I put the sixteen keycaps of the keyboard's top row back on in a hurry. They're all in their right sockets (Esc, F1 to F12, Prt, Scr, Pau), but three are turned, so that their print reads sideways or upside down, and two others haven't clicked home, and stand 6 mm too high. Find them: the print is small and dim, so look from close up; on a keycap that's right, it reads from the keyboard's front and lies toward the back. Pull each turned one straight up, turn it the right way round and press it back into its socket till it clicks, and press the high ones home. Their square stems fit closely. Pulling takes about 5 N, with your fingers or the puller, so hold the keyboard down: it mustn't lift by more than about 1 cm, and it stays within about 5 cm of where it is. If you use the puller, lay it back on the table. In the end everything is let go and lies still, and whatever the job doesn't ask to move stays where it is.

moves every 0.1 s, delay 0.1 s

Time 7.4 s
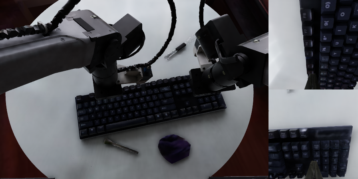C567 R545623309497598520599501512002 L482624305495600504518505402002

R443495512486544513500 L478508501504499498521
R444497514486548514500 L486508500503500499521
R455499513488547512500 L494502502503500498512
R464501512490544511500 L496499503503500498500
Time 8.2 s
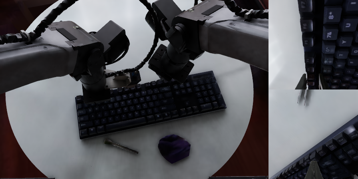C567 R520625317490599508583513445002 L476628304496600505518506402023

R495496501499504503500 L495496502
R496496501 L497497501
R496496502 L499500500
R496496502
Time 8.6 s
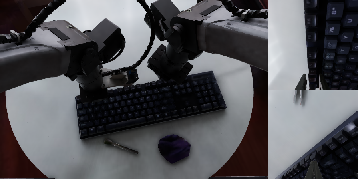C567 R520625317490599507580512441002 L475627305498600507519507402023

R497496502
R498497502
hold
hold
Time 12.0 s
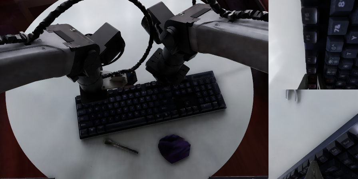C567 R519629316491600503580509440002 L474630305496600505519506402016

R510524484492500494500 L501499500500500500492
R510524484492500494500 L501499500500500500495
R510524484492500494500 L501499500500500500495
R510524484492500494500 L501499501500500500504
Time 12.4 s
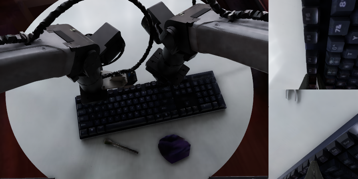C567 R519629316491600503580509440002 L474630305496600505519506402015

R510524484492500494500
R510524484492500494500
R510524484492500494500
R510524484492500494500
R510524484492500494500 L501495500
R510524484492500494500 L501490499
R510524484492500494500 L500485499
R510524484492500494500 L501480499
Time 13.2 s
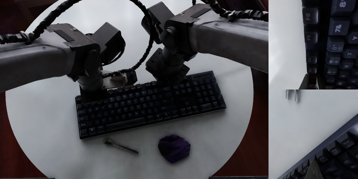C567 R519629316491600503580509440002 L474630305495600505520505402015

R510524484492500494500 L501477499
R510524484492500494500 L501476498
R510524484492500494500 L500482498
R510524484492500494500 L499485497
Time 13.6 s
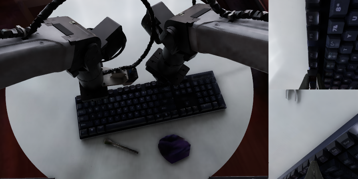C567 R519629316491600503580509440002 L474627305495600503520504402015

R510524484492500494500 L500486499
R510524484492500494500 L501486500502501498500
R510524484492500494500 L501487501503488497500
R510524484492500494500 L501488502504474496500
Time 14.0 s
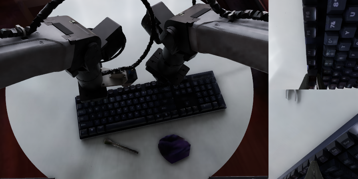C567 R519629316491600503580509440002 L474627304494600502521504402015

R509524484492500494500 L501491503504454495500
R510524484492500494500 L500496503504440495500
R510524484492500494500 L500500502504430494500
R510524484492500494500 L500502502504425494500
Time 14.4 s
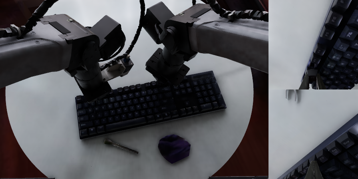C567 R519629316491600503580509440002 L474626305495600503558505419015

R510524484492500494500 L500504501503422493500
R510524484492500494500 L501503500503421493500
R510524484492500494500 L502503499502431493500
R510524484492500494500 L502502498502441494500
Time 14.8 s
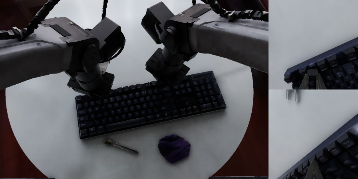C567 R519629316491600503580509440002 L474627305496600503597504477015

R510524484492500494500 L502501497502461496500
R510524484492500494500 L501500497501477497500
R510524484492500494500 L500499497501489498500
R510524484492500494500 L499499497501494499500
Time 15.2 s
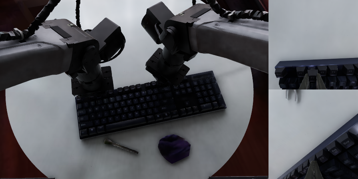C567 R519629316491600503580509440002 L475628306498600504599501516015

R510524484492500494500 L499499497501497499500
R510524484492500494500 L498499497
R510524484492500494500 L499499498
R510524484492500494500 L500498499
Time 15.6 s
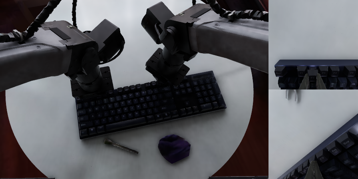C567 R519629316491600503580509440002 L474628306498600504598501521015

R510524484492500494500
R510524484492500494500
R510524484492500494500
R510524484492500494500
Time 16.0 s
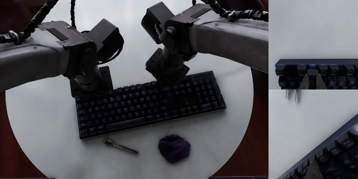C567 R519629316491600503580509440002 L474627306499600505598500521015

R510524484492500494500 L501500499
R510524484492500494500
R510524484492500494500
R510524484492500494500
R510524484492500494500
R510524484492500494500
R510524484492500494500
R509524484492500494500
R510524484492500494500
R510524484492500494500
R510524484492500494500 L499505499498500501500
R510524484492500494500 L498510498497500502500
R510524484492500494500 L498511498497500503500
R510524484492500494500 L497512498496500503500
R510524484492500494500 L497513497496500503500
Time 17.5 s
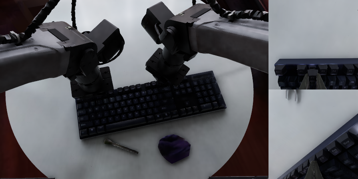C567 R519629316491600503580509440002 L474628305499600505598500521015

R510524484492500494500 L497513497496500503500
R510524484492500494500 L497513498496500503500
R510524484492500494500 L498515498497500503500
R510524484492500494500 L498516498497500502500
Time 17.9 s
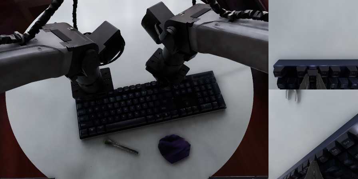C567 R519629316491600503580509440002 L474629305498600504598501521015

R510524484492500494500 L497516498497500502500
R510524484492500494500 L497518498497500502500
R510524484492500494500 L497520498497500503500
R510524484492500494500 L496519497497500503500
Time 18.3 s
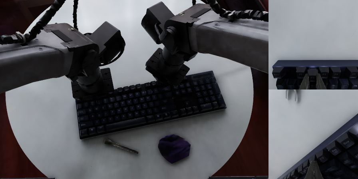C567 R519629316491600503580509440002 L474629305498600504598501520015

R510524484492500494500 L496519497496500503500
R510524484492500494500 L496519497496500503500
R510524484492500494500 L496518497496500503500
R510524484492500494500 L496518497496500503500
R510524484492500494500 L496516497497500503500
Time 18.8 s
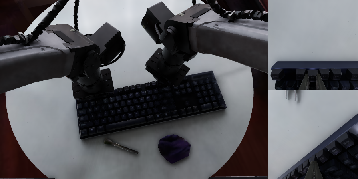C567 R519629316491600503580509440002 L474630305498600503598501520015

R510524484492500494500 L497514497497500502500
R510524484492500494500 L496514497497500502500
R510524484492500494500 L496506496497500502514
R510524484492500494500 L497498496497500502507
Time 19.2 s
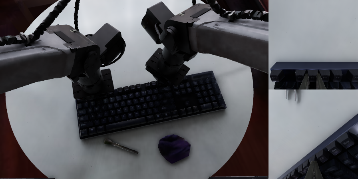C567 R519629316491600503580509440002 L474630305498600503598501520016

R510524484492500494500 L497488496497500502500
R510524484492500494500 L498479496497500502500
R510524484492500494500 L498473496498500502500
R510524484492500494500 L498470496
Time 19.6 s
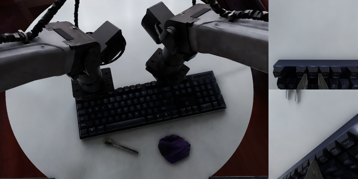C567 R519629316491600503580509440002 L474628305497600502598503520020

R508506486494500496500 L498473496
R505488488496500497500 L499476498
R506481488495500497500 L516480504506499493500
R505474488496500497500 L533483510512499487500
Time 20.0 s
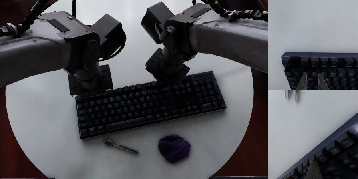C567 R520629315492600501580507440002 L474623304496600500598504520021

R512475501500510499500 L553484509516499482500
R518478512505521500500 L565487505518499479500
R533483519507536501500 L565493499517498478500
R547486524509548500500 L562497497516496478500
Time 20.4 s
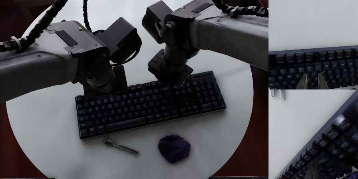C567 R523627314496600497574501433002 L488622303509599512598489516021

R547492522509551500521 L546500497513495481494
R538496518508549500521 L534502498511495483494
R522498513507536500512 L520500502508495488490
R513497509507524501500 L513499505507495492491
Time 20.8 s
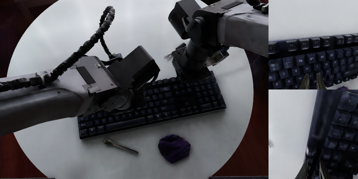C567 R537629317498600500536501407023 L499627298522596520596475515013

R507493509507514501500 L511493509506496493495
R505493508506508500500 L507492509505497495500
R505493508505505500500 L505492508504497496500
R505493508505504500500 L504492507504498497500
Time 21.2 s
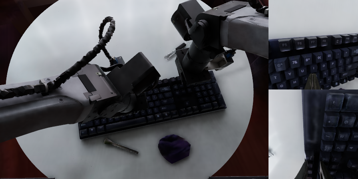C567 R538629318498600502523502403023 L501627298525594522594471516002

R505493508505503500500 L503492507504498497500
R505493507505503500500 L502493506504498498500
R505493507505502500500 L502493505503498498500
R504493506504502500500 L501494504502499499500
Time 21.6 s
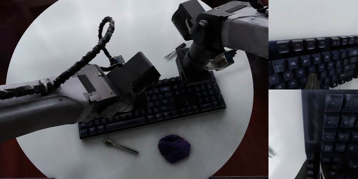C567 R538629318498600503521504402023 L502627299526593524594470517002

R502494504 L501496502
R500495501 L501498501
R499497500 L501498501
R499498499 L501498501
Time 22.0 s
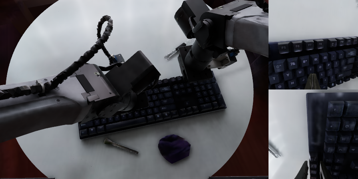C567 R539628320498600507520507402023 L502626299526593526594469517002

hold
hold
L501498501
hold
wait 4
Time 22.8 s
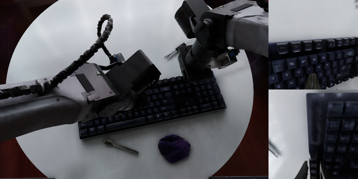C567 R539627320498600506520507402023 L502625300527593526593468517002

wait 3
R500501502 L500504499
R501502503499500500500 L499507499
R500504502 L499510500
R500506501498500499500 L498513500
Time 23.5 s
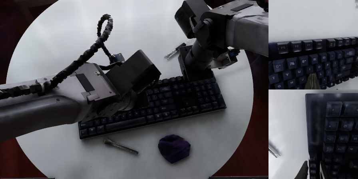C567 R539627320498600506520506402023 L502625300527593526593468517002

R501509500497500499500 L496518497
R502511499496500498500 L493522494498500503500
R501513500497500499500 L491524492496500504500
R501515501497500499500 L490524492496500505500
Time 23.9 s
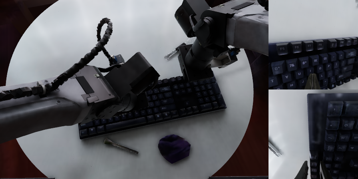C567 R539627320498600506520507402023 L502627299527592526593468517002

R501515501497500499500 L490524493496500505500
R501515501 L491523493496500505500
R501514501 L493520494497500504500
R501513501 L493519494497500504500
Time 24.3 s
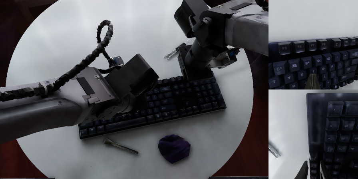C567 R539627320499600506520506402023 L501628299526593526594469517002

R501512501 L493519495497500504500
R501513501 L493519495497500504500
R501511501 L493518495497500504500
R500507501 L493517494497500504500
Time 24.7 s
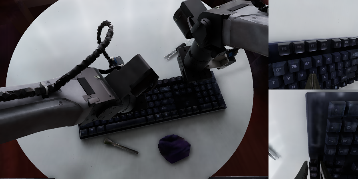C567 R539629320499600504520505402023 L502628299526593526593469517002

R500502500 L493517494497500504500
L492517494497500504500
L492517494496500504500
L492517494496500504500
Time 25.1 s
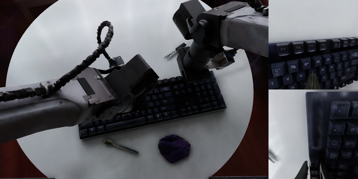C567 R539630320499600504519504402023 L502628299527593526593468517002

R500501499 L492517493496500505500
R501502498 L492517493496500505500
R501502499 L492517493496500505500
R501502498 L492517493496500505500
R501502498 L492517493496500505500
R500502497 L492517494496500505500
R500502497 L492517494496500505500
R501502497 L492517494496500505500
R500502498 L492517493496500505500
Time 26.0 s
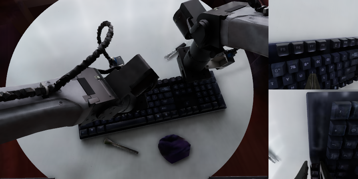C567 R539631320499600504519504402023 L502628299527593526593468517002

L492517493496500505500
L492517493496500505500
L492517494496500505500
R500500499500500500494 L489521492495500506500
R500500499500500500494 L487525490494500507500
R500500499500500500488 L485529488493500509500
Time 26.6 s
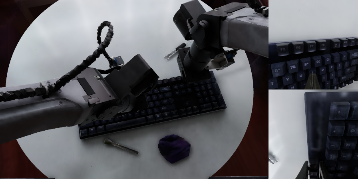C567 R539631320499600504519504402020 L502628299527593526593468517002

R500500500500500500490 L483533485492501510500
R500500499500500500491 L483532486492500510500
R500500499500500500495 L482532486492500510500
R500500499500500500495 L482532486492500510500
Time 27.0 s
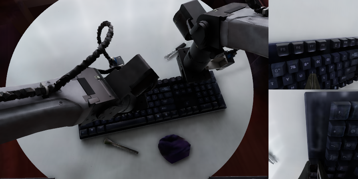C567 R539631320499600504519504402015 L502628299527593526593468517002

R500500499500500500494 L482532486492500510500
R500500499500500500504 L483532486492500510500
L482532486492500510500
L482532486492500510500
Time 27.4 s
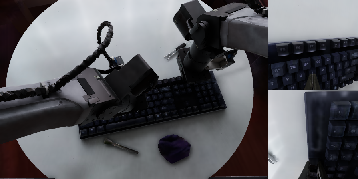C567 R539631320499600504519504402015 L502628299527593526593468517002

L482532486492500510500
R500495499 L483532486492500510500
R500490499 L483532486492500510500
R500484499 L482532486492500510500
R501478499 L482532486492500510500
R501475499 L482532486492500510500
R501472499 L483532486492500510500
R500473499 L483532486492500510500
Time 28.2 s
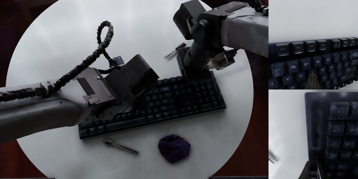C567 R539630320499600504519504402015 L502628299527593526593468517002

R500476499 L482532486492500510500
R500483500 L482532486492500510500
R499486502 L482532486492500510500
R498486504503487500500 L483532486492500510500
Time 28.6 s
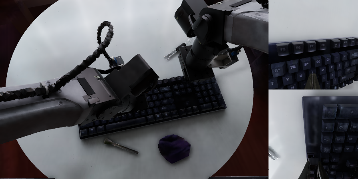C567 R540627319500600502520502402015 L502628299527593526593468517002

R497486505503473500500 L482532486492500510500
R496487505504453499500 L482532486492500510500
R496489505504439498500 L482532486492500510500
R496489505504429498500 L483532486492500510500
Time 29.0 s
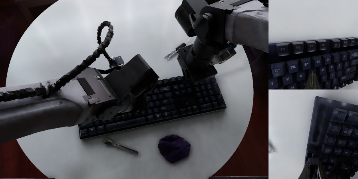C567 R540627318500600502544501410015 L502628299527593526593468517002

R496490504504423497500 L483532486492500510500
R496490504504420497500 L483532486492500510500
R496490504504419497500 L482532486492500510500
R496491504504418497500 L482532486492500510500
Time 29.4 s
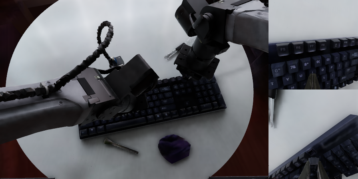C567 R540626318500600502592501461015 L502628299527593526593468517002

R496493504504418497500 L482532486492500510500
R496495504504418497500 L482532486492500510500
R496497505504418497500 L482532486492500510500
R496499505505418497500 L483532486492500510500
